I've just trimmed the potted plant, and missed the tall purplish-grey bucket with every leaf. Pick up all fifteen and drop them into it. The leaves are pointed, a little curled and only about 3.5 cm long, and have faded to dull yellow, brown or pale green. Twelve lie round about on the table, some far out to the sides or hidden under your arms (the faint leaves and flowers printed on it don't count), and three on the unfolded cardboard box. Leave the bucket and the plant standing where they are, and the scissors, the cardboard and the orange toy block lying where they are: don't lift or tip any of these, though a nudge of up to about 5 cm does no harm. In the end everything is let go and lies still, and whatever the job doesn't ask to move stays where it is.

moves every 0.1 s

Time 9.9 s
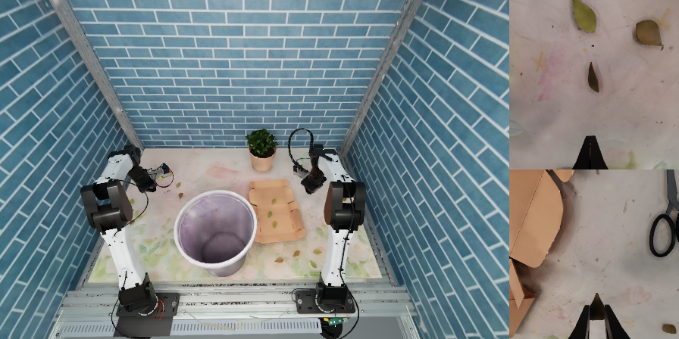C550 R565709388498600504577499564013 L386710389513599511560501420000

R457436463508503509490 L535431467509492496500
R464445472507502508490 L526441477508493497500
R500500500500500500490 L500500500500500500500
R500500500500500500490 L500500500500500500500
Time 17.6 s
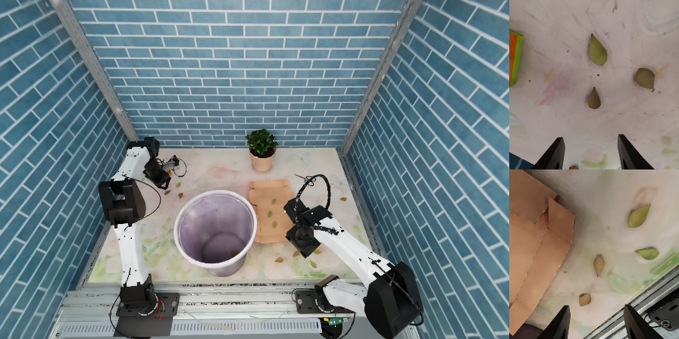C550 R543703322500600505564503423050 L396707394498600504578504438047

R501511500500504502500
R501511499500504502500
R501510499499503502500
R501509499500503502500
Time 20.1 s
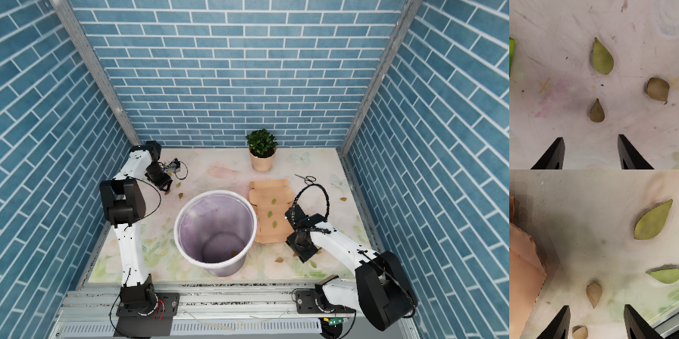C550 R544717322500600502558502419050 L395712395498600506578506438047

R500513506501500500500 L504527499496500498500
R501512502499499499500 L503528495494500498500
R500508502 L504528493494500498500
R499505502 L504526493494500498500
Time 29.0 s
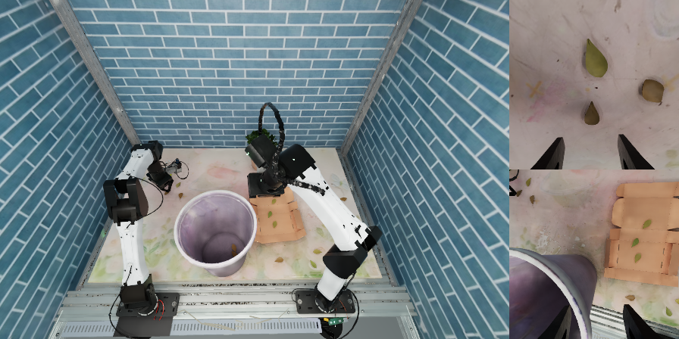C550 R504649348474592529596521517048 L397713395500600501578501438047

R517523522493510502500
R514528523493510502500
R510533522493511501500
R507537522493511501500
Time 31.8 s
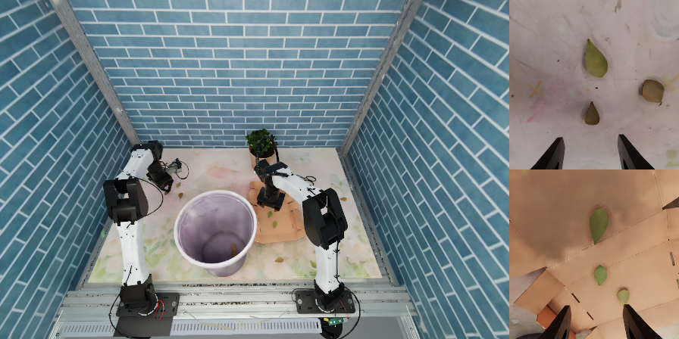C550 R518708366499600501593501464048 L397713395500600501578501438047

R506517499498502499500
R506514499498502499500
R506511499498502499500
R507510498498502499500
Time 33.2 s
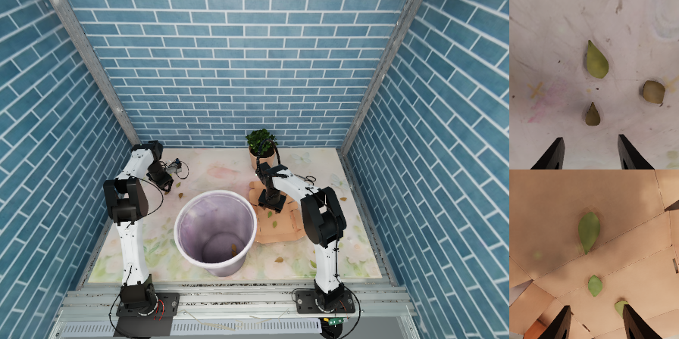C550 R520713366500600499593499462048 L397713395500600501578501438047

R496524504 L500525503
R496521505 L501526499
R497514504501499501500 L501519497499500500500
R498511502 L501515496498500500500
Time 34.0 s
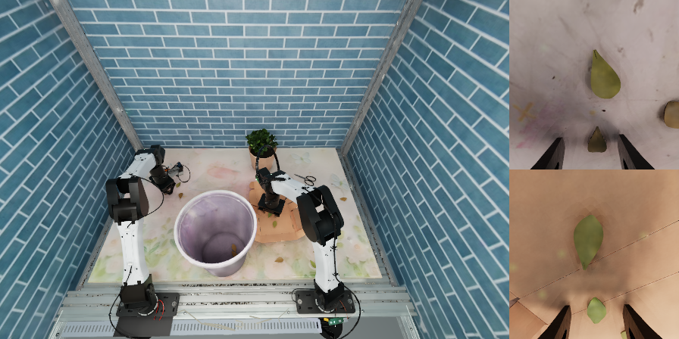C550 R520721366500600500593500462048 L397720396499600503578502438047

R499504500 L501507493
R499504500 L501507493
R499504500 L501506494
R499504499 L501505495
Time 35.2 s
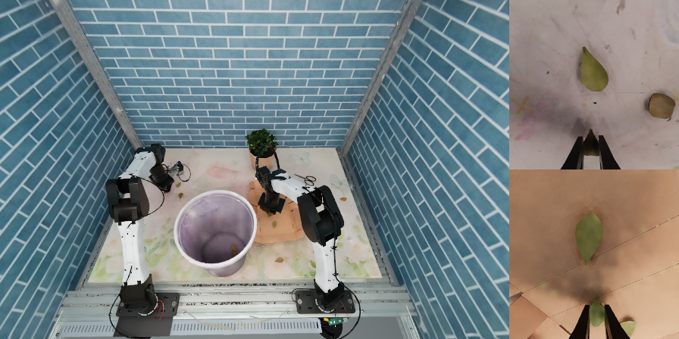C550 R520719365500600498593499462013 L398718395500600501578500438013

R499481501 L498489498
R499481502 L498492499
R498481503 L498492500
R498482504 L498492501
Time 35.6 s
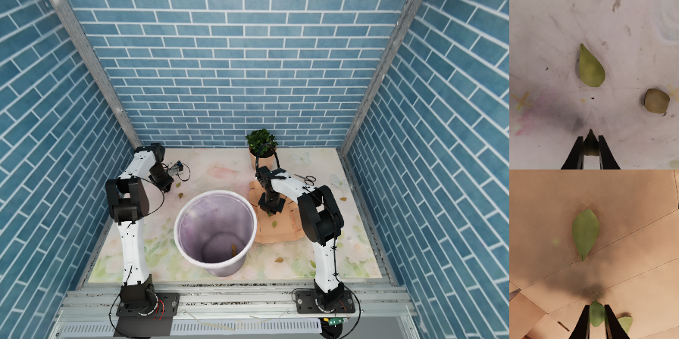C550 R520718365501600498593498463013 L398717395500600500578500438013

R498484504 L499493501
R499487502 L500496500
R500490501 L500497500
R500494501 L500498500
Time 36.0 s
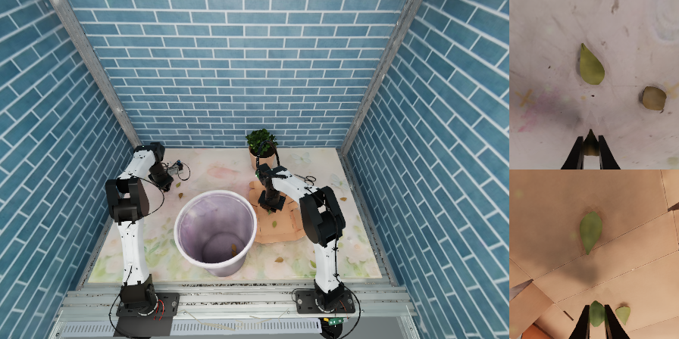C550 R519714366500600499593500463013 L398716395500600500578500438013

R499498501 L499498501
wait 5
R500491500500499501490 L502489498501500500490
R500481499501498501490 L504480496502499500490
R498462497504494503490 L513463487505498498490
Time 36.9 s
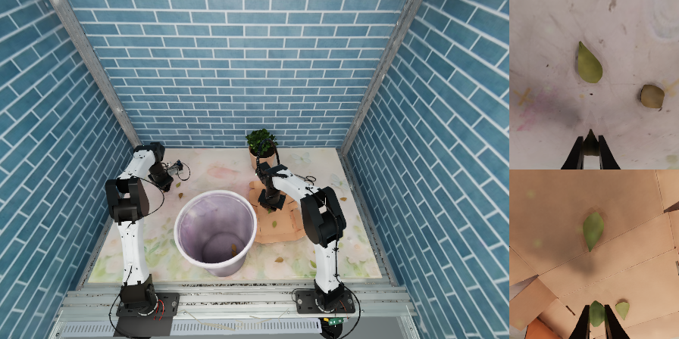C550 R519711366499600500593501464013 L398715394500600499578499438013

R498448494506490505490 L521447480508498497490
R496437490509486506490 L529433472511496496490
R495435488509484507490 L536430471514496494490
R495438486509482506490 L540436467513496492490
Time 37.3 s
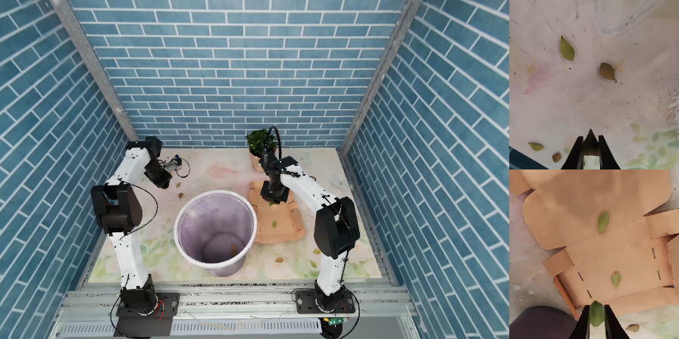C550 R519694365493599510596509474013 L403698387502600507579503439013

R493442485509481505490 L540444466511495491490
R491444483509480505490 L539447467510494491490
R488444482510480505490 L539448466510494491490
R485444482510480505490 L538447464509494490490
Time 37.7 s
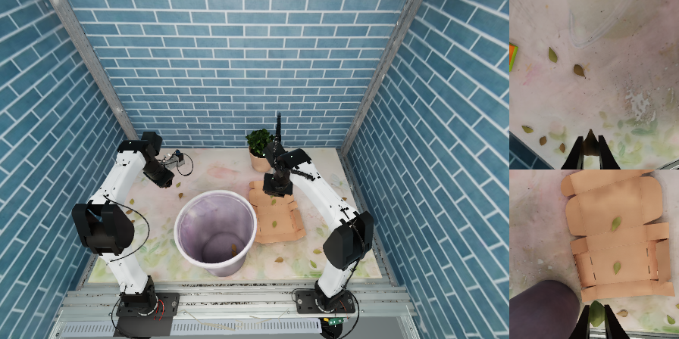C550 R517671362483596521598518494013 L416678375508597521581506441013

R484444481511481504490 L537446463509494490490
R482447480511481504490 L536446463508495489490
R481450479510482503490 L536446463507495489490
R479454478510482503490 L536446465507496488490
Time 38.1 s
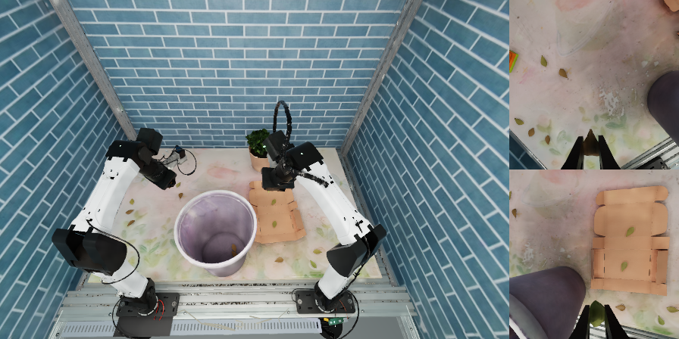C550 R513655357475592529597522512013 L426663365514595529582505443013

R478457478510483503490 L535445466508496487490
R477468478509484502490 L532454466507496488490
R478474479508486502490 L530461468506496488490
R476481480507488502490 L529469470504496488490
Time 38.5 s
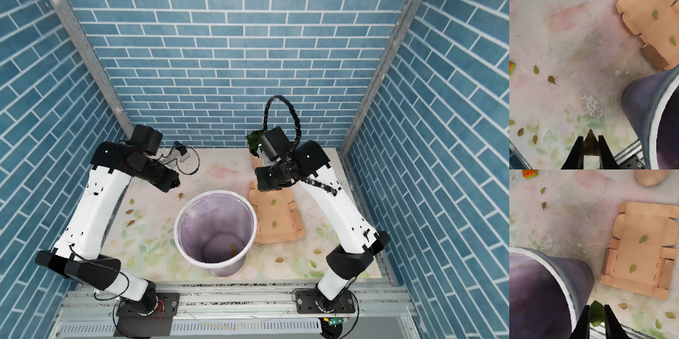C550 R506641349466588533592523532013 L437647354523590537583501444013

R475483481507489502490 L529473473504497488490
R472487480507489502490 L530478473504497488490
R470489480508490502490 L531481471505497487490
R468494479507491503490 L532487470505497487490
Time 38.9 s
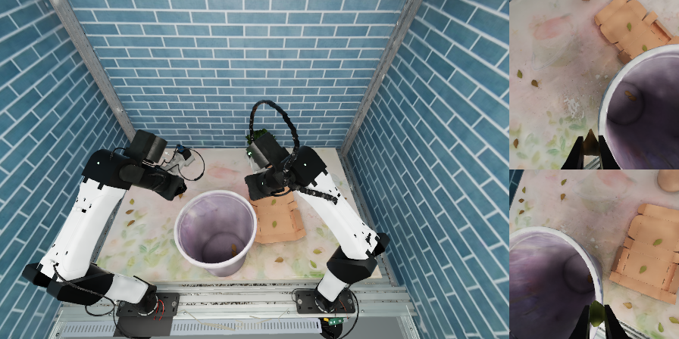C550 R498638340461586532587522545013 L447641343532587539582495443013

R466498480507492503490 L531493473504497487490
R465503483507494503490 L532498478505496487490
R463506485507496503490 L533501482505496487490
R466506490506498504490 L530502488505495488490
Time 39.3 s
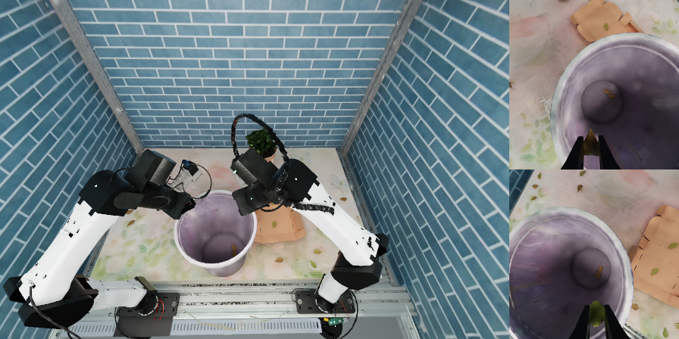C550 R490640331459586531581519555013 L456643331540584537580488441013

R470504494506500504490 L526499493505495488490
R480500501505502505536 L517496504505494490532
R487497506504503505536 L510494510505494493532
R498496513502505504527 L501493520504493495524
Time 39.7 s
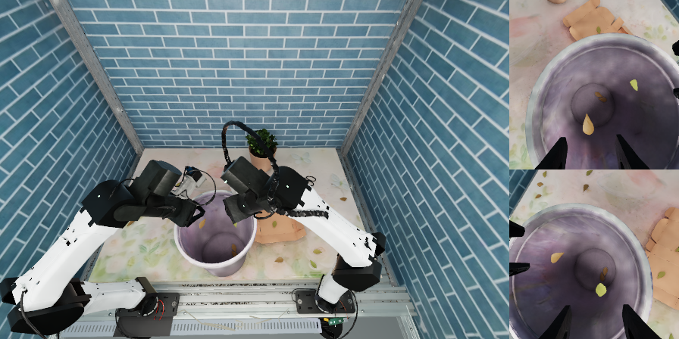C550 R486641328458585532580519557047 L459644328543582539581485443043

R505496517500507504500 L496494525502493497500
R515496522498509503500 L488494534500491498500
R523495525496511503500 L486494538498492499500
R527496524495511503500 L482497537496493500500
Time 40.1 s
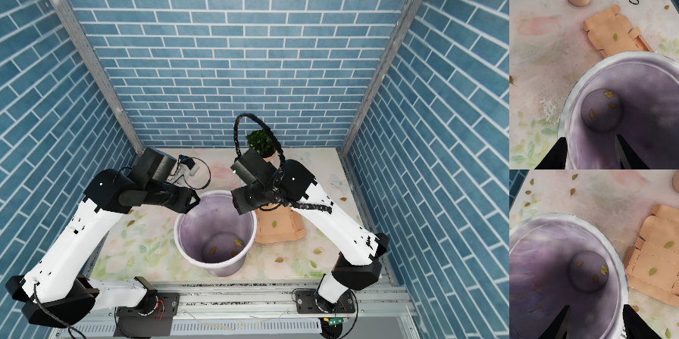C550 R493641335461586534586520547048 L453643338537583542588485454043

R527497522494510503500 L482499535495494500500
R526501520493509502500 L481503533494495501500
R526503520493508502500 L482506532494496501500
R524509519492508501500 L482512531494496502500
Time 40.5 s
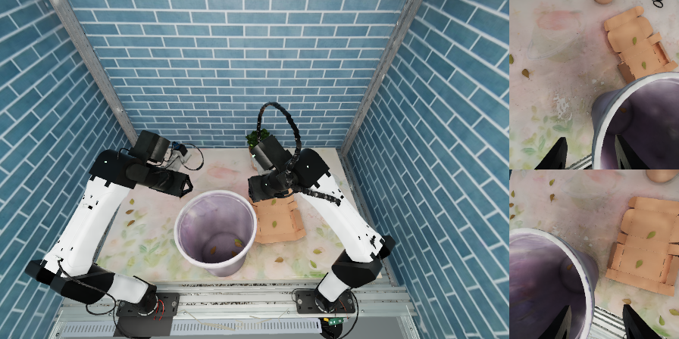C550 R504641343466588533591523533048 L445645350530587538592484464043

R522514519492508501500 L482516531494496502500
R518519517492507500500 L483520530494495502500
R516525516491507499500 L484522530495495502500
R514530514491506499500 L485526528495495503500
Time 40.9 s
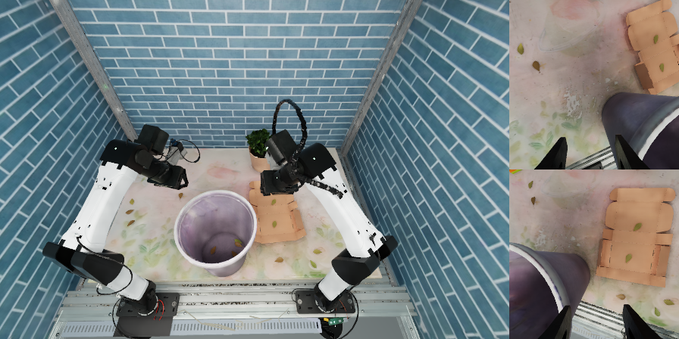C550 R513646348471591529595524521048 L438652358524592532595485473043

R512532514492507499500 L486528528496495503500
R509534513493507498500 L485531529496495504500
R506531515495507499500 L485535530496495504500
R505531515496507500500 L484538530495494505500
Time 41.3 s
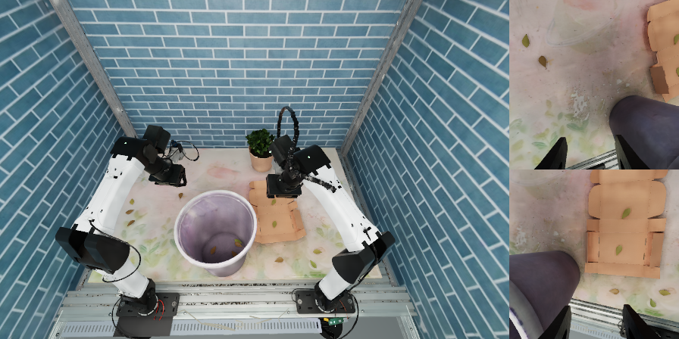C550 R518657349478595521597520512048 L434661364519595526597486479043

R505533514496508499500 L484540529496494505500
R503537513496509499500 L484540529496494505500
R502538512496509498500 L483540528496494504500
R501540512496509498500 L483540529496494504500
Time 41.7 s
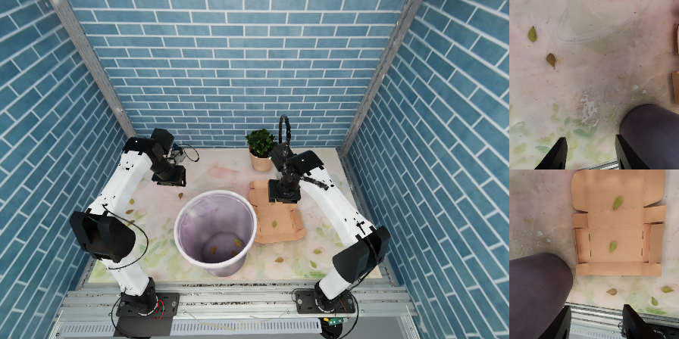C550 R521666350482597515598518505048 L430671370514597520598489485043

R501540512496510497500 L483541528495494504500
R501543512496510496500 L483541527495494504500
R502546512496511495500 L483541526495493504500
R502550512494511494500 L482539527496493504500
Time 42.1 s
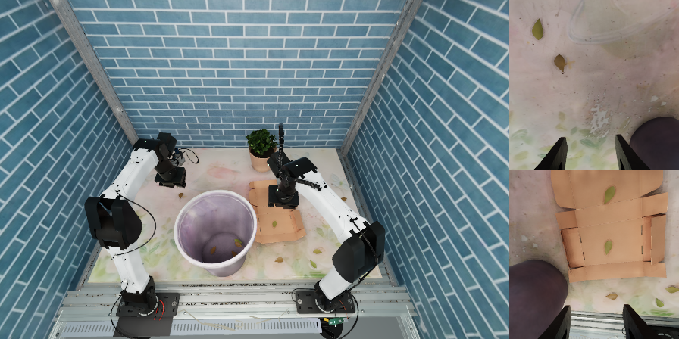C550 R522678350487598511599514496048 L424685377509599511599492491043

R502552512494511494500 L482537527496493505500
R502553511494511494500 L482535528497493505500
R503552510494510494500 L482535527496492504500
R502548509494510494500 L483534524496492504500
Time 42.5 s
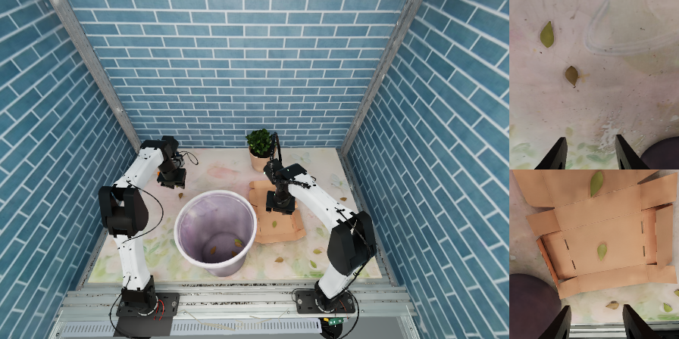C550 R523690351492600506599509488048 L420695383505600506600495496043

R503546509495509494500 L484532521497493504500
R503535507497507495500 L489522513498495503500
R503532504497506496500 L491519510499496502500
R503530504497505496500 L492518510499496502500
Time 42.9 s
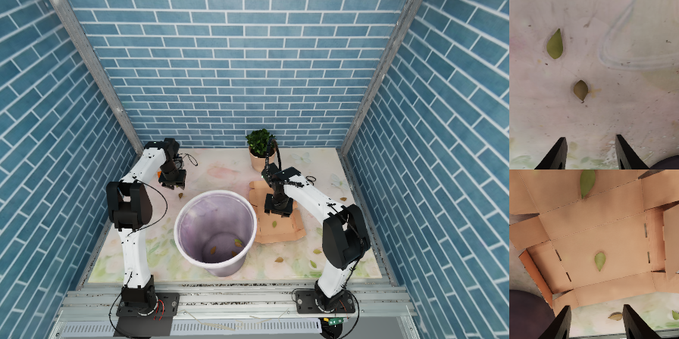C550 R523698353495600503598505482048 L417703387503600502600497500043

R503529503497505496500 L493516510500496502500
R504530501496504496500 L493519508499496502500
R504528501497504496500 L494518506499496502500
R504526500497504497500 L494516506500496502500
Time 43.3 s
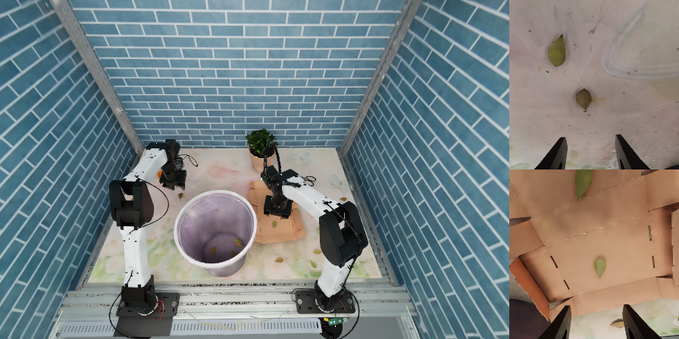C550 R523703353497600502598504480048 L416706389502600501600498501043

R504525500497503497500 L494516505500497501500
R504525500497503497500 L494516504499497501500
R504524500497503497500 L494517503499497501500
R504525499497503496500 L495520501498497501500
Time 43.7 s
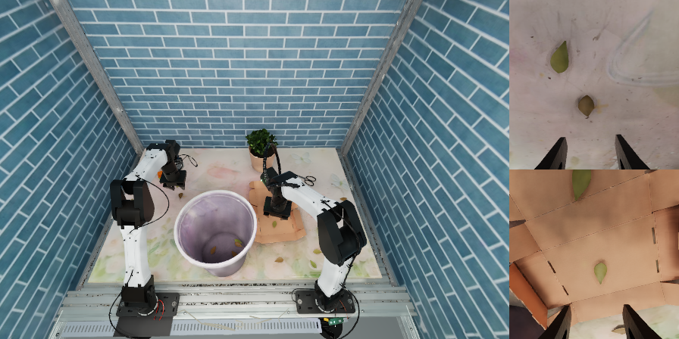C550 R523705354497600502598504479048 L415708391501600502600499502043

R505525498497503496500 L496520501498497501500
R505523498497502497500 L496518499498498501500
R504520498497502497500 L496516498498498501500
R504517499497502497500 L496514497498498501500
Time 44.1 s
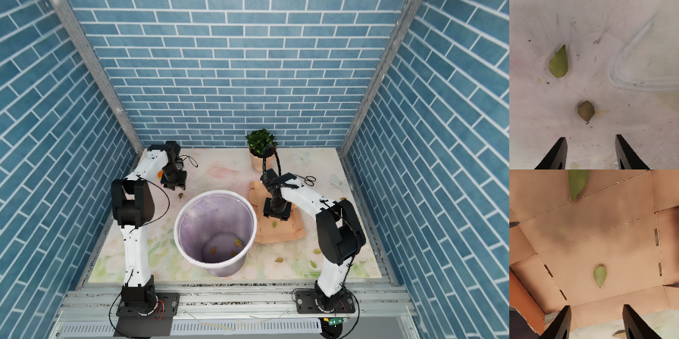C550 R523707354497600502598503478048 L415710391501600502600499502043

R504517498497502497500 L496512498498498501500
R504516498497502497500 L496512498498498501500
R504516498497502497500 L496511498498498501500
R504514498497502497500 L497511497498498501500
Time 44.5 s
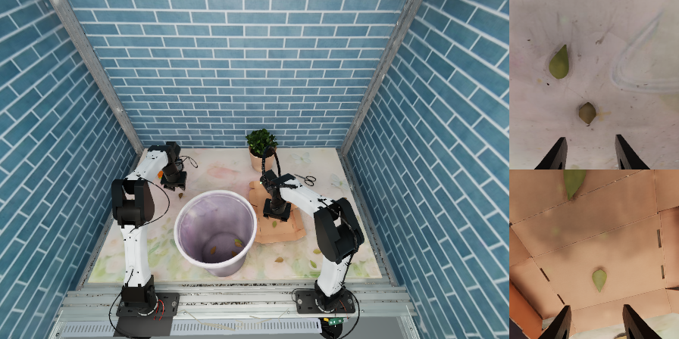C550 R523710354498600500597502478048 L415711391501600502600499503043

R503508498498501498500 L498508498
R502503500 L499504499
hold
hold
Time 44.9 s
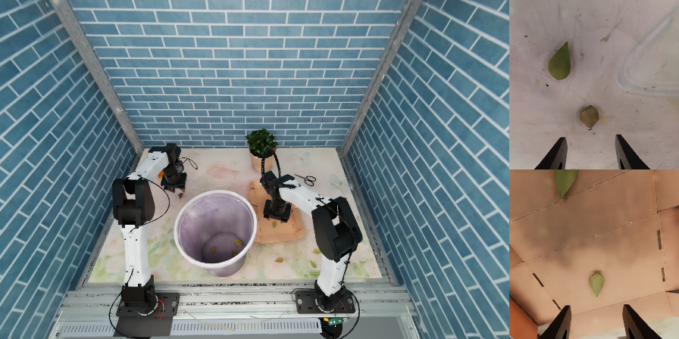C550 R524711354499600499597500477048 L414713391500600501600500504043

hold
hold
R499511502501500500500 L500510502501501500500
R497523504502500501500 L500520505502501500500
R497521504 L500518505
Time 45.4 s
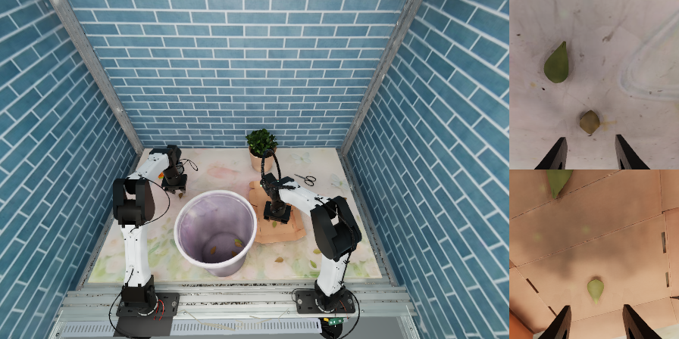C550 R524715353500600499597500477048 L414716391500600501600500504043

R497517505 L499515505
R496510506502500501500 L499512505502502500500
R498510504 L499511502500502500500
R500512500499500500500 L500510499
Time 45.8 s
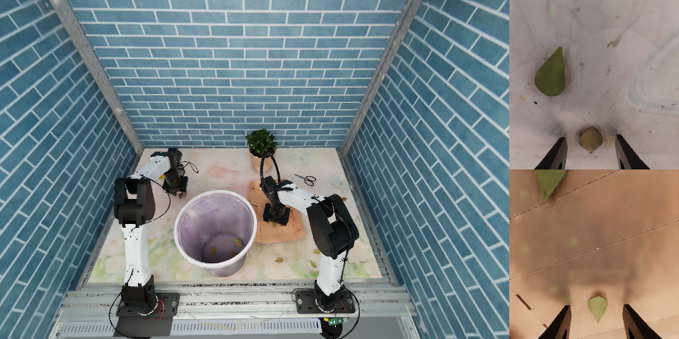C550 R524720354500600500597500476048 L414720391500600501600500504043

R500509499 L500507499
R500504500 L500504499
R499502501 L500504499
R499502501 L500504499
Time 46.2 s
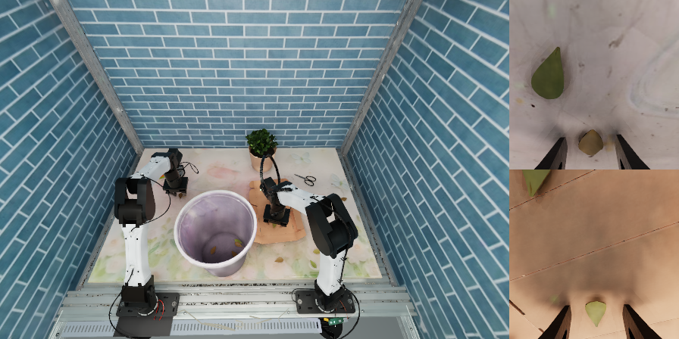C550 R524721353500600499597500476048 L414721391500600501600500504043

R499502501 L500504498
R499502501 L500503498
R499502501 L500503498
R499502501 L500504498
R499501501500500500460 L500503498499502500460
R499500501500500500460 L500502498499502500460
R501494499499500499471 L501497498499502500478
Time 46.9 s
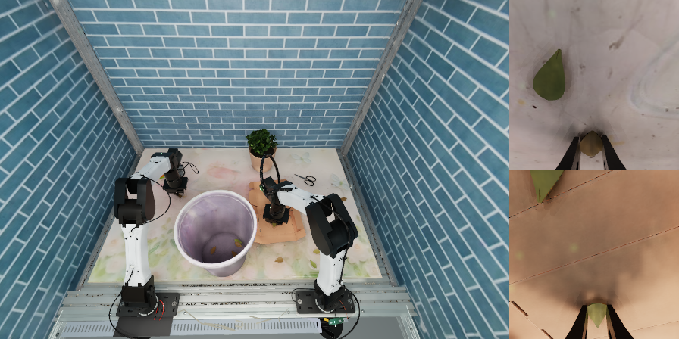C550 R524721354499600500597501476017 L414721391500600502600500504018

R501487498499499499483 L501490498499502500482
R501480498499499499484 L501483498499501500483
R500473499500499499484 L501476499499501500483
R499475501 L501476502
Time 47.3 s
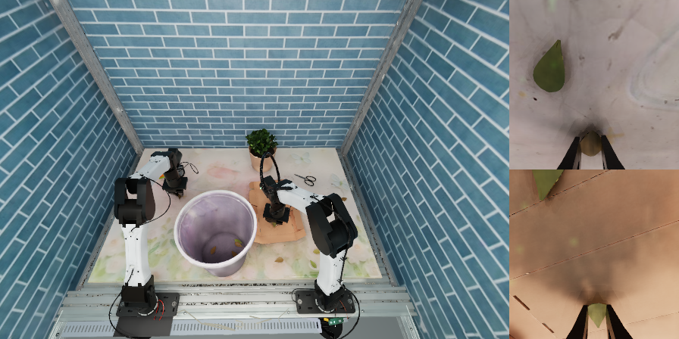C550 R524719354500600498597500476016 L414720390500600499600500503017

R500479500 L501480503
R500483499 L501487500
R500483500 L501489500
R499483501 L501489501
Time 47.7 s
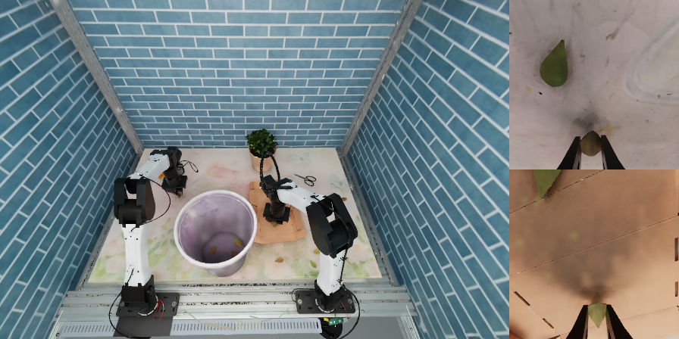C550 R524718353501600497597499476016 L414717390500600499600500503017

R499483502 L501489503
R498484502503499501490 L501492503
R498487502503500501490 L501494502
R499493501 L501496500
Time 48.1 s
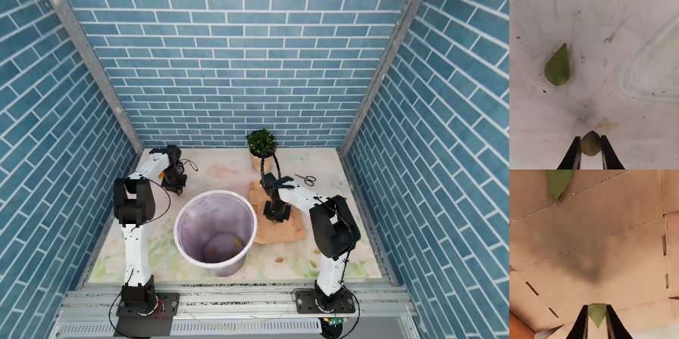C550 R524714354500600500597500476016 L414716391500600500600500503017

L501497500
L501497501
L501497501
L501497501
L501497501
L501497501
L500497501
L500497501
L500497501
L500498501
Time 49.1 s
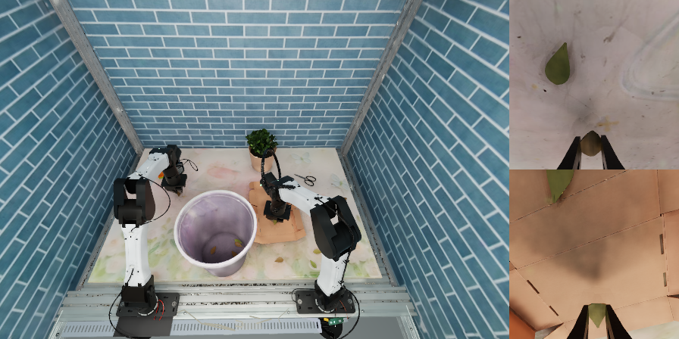C550 R524714354500600500597500476015 L414715391500600500600500503017

hold
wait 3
R500492499500499501490 L502491498501500500490
R499482499501498501490 L503481496502501500490
R496466498503495503490 L509465487505503499490
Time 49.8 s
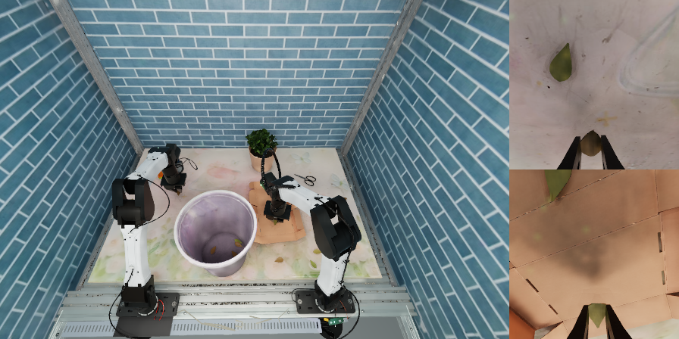C550 R524712354500600499597499476015 L414712391500600502600500503017

R493450498506492505490 L513453479508504499490
R491439497509488507490 L520447469510507498490
R489437493510485508490 L525447466511509498490
R487439490509483507490 L526451466512510497490
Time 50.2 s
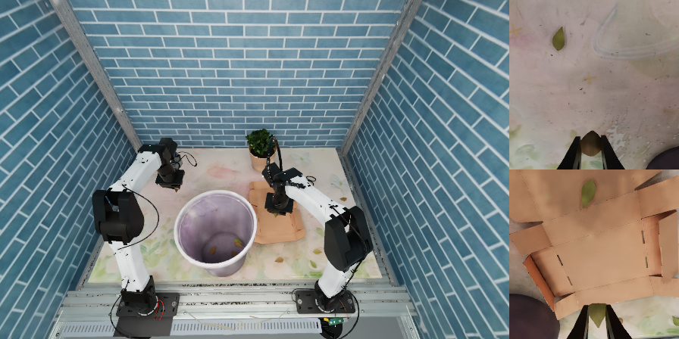C550 R523695354495599509598507484015 L419692381501599515600499496017

R486441488509482507490 L526455467511510497490
R485440488509482507490 L526457468511510496490
R485439487509482507490 L527457469511510496490
R483438486510482507490 L527457467511511496490
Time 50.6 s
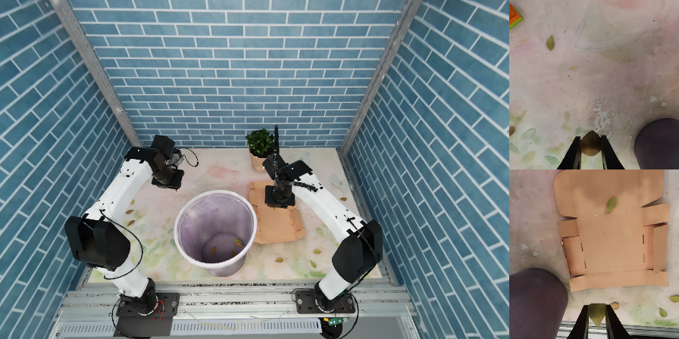C550 R519676353487597519599514499015 L427673370506595532599499485017

R481438485510482507490 L527457467510511496490
R480439484510483507490 L527457468510512495490
R479440483510483507490 L527457469509512495490
R476444481510484507490 L529457470509513494490
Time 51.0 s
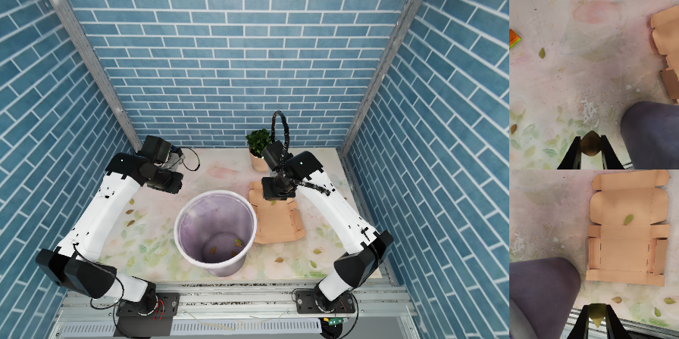C550 R514659350479594527597518513015 L434659360513590542597498475017

R474449480509484506490 L530455471510513493490
R471460479508485505490 L530464473509513493490
R470471481506487504490 L529472475507512493490
R466486482504489502490 L530484476505512493490
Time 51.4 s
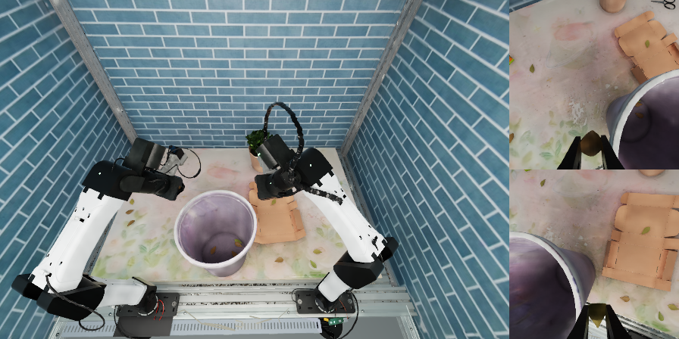C550 R505642342467589532592523531015 L443643347526583550591496459017

R463492483504490501490 L532490478504511492490
R461497483504492501490 L534496478504511492490
R460498484504494502490 L535502479503510491490
R460501485504496502490 L536507482503510491490
